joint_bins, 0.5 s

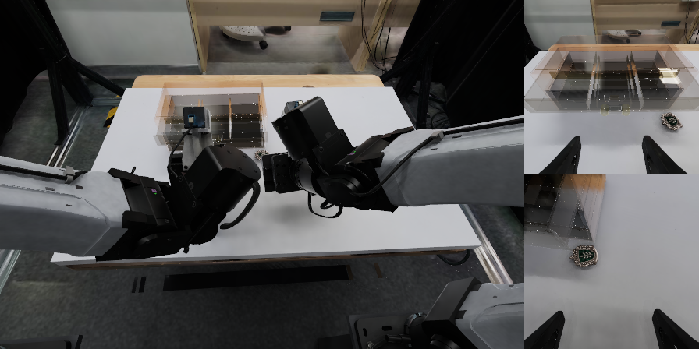R joints 38 86 36 -2 18 23, 307 -138 56, 65 12 -75, 15 -99 -2, 85. L joints -63 105 50 10 -56 -38, 310 18 97, 92 3 -39, 2 -100 -2, 59. Camera 8 -51 460, 57 -6 -82, -6 -100 3

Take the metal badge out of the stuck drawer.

122 180 130 193 127 113 255 128 128 128 128 128 128 156
